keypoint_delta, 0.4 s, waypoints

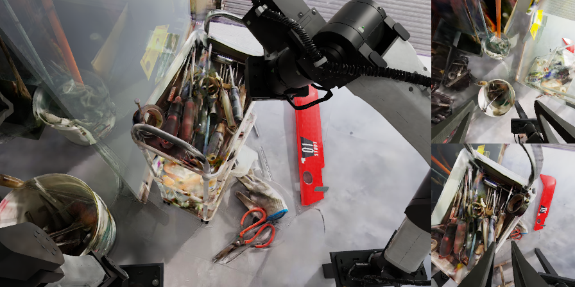R 98 471 328, -20 90 39, 98 16 14, 25. L -376 445 255, 0 89 46, 100 -4 7, 94. Camera 1044, 3 91 41, 100 -4 0

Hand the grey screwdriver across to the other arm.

R466511501497492514506496510
